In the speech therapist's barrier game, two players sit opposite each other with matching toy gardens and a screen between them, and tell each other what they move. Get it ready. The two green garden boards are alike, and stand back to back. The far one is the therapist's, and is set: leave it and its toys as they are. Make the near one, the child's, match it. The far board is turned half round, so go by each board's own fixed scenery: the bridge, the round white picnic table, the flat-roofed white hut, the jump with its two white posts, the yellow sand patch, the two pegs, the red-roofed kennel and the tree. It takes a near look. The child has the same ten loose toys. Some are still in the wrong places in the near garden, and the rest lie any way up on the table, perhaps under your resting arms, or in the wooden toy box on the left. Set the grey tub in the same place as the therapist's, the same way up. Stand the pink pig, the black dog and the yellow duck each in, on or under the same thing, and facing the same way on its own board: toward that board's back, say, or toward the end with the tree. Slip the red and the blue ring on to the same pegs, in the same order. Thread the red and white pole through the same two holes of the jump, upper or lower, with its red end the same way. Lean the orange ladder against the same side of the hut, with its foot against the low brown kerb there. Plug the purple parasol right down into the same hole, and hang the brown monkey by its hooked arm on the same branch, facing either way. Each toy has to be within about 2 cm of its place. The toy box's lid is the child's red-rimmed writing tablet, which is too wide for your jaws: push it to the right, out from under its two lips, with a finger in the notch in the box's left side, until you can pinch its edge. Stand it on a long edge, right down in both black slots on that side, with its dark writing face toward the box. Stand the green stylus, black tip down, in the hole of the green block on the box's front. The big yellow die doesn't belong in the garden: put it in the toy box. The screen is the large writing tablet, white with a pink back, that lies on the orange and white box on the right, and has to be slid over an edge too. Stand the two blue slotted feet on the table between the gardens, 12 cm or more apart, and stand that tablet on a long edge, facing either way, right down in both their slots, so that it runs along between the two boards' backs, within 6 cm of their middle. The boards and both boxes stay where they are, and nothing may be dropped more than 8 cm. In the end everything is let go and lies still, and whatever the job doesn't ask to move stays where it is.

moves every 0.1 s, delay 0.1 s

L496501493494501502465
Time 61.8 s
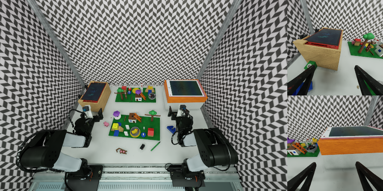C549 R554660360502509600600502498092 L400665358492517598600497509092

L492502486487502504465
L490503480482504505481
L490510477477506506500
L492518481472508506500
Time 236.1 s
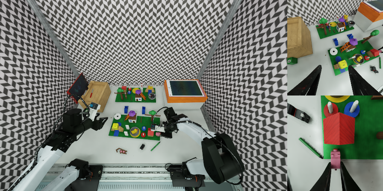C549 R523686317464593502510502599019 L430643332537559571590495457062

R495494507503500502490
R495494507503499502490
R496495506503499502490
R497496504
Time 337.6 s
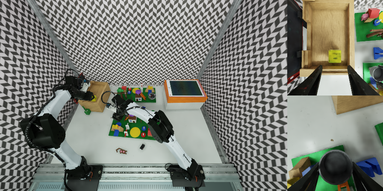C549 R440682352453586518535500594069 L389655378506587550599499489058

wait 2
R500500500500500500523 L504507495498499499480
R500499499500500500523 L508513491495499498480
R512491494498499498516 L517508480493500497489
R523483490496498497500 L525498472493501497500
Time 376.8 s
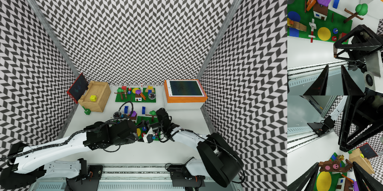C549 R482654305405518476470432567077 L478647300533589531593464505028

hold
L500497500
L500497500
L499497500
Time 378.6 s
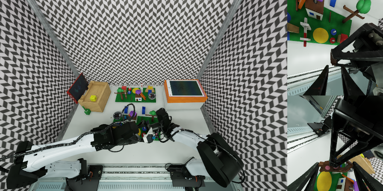C549 R482654305405519476470432567077 L482655303536587533592460503028

L503513506
L503513504499500502500
L504514501498501503500
L503513501498501503500
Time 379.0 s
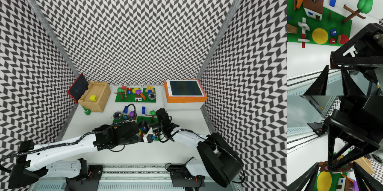C549 R482654305405519476470432567077 L482656304537587533592460503028

L502511500498500502500
L502509500
L502508500
L502507501
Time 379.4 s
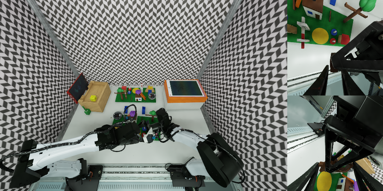C549 R482654305405519476470432567077 L483658304536587533592462502028

L501507501
L501506500
L501505500
L500502500
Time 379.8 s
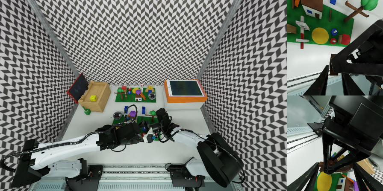C549 R482654305405519476470432567077 L483659304535588532593462503028

hold
hold
hold
hold
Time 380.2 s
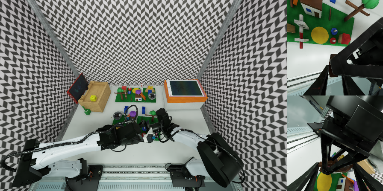C549 R482654305405519476470432567077 L483660303535588532593462502028

L499500501500500500472
L500500500500500500472
L500500500500500500489
L500499500500500500491
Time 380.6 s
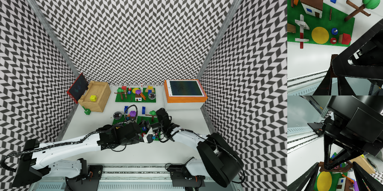C549 R482654305405519476470433568077 L483660304535588532593463503010

L500499500500500500491
L500499500500500500491
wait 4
R500499500501500500516
R500499500501500500516
R500499500500500500512
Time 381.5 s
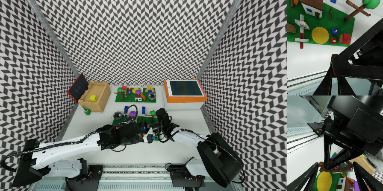C549 R482654305405519476470433568079 L483660304535588532593463503010

hold
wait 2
R514498498498498499500
R528496496496495499500
R534493498495496499500
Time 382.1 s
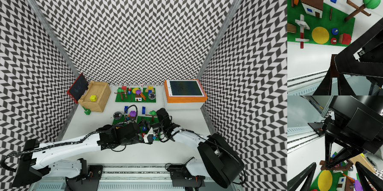C549 R484655306405520477470433568091 L483660304534588531593463503010

R532492497494495500500
R527493494490497499500
R524492495485498499500
R517484503482501497500 L502497504503500499491
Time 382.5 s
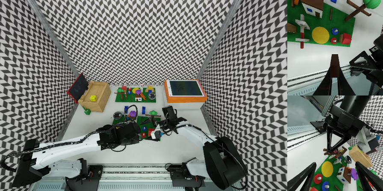C549 R494652309405522478469436570091 L483660304534588531593463503009

R512475512481504496500 L503496507505499499491
R508469515482505496500 L504495510506499499491
R507465516485506496500 L506498519511499500491
R506466517487506496500 L508501527515500501491
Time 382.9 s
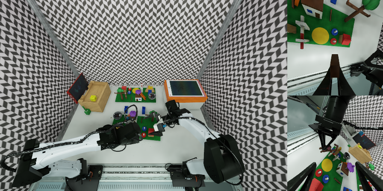C549 R497644315405523481471444578091 L483660304535588533593463503009

R506465517489507496500 L509504533518501502491
R504474513490506497500 L506505529516501503491
R506475513491507497500 L505508530517501504491
R508472515493508497500 L505510532518500505491
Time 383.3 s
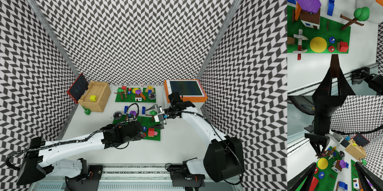C549 R499633321404524486475448582091 L486660312534584543593463498009

R510463520497510497500 L505512537519500506491
R508468517498509498500 L504510532517500505491
R513472517498511497500 L504509536518500506491
R518474520498514497500 L505510540520499507491
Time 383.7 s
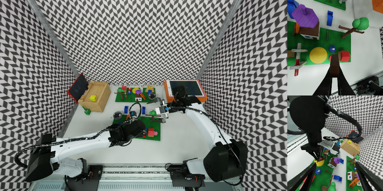C549 R501625326404526494480449584091 L487664319531579552594468493010

R521473523499516497500 L505511542520499507491
R525488521496517496500 L504511546521498508491
R527503519494517496500 L505507548521497508491
R525512516493515496500 L505503543520497507491
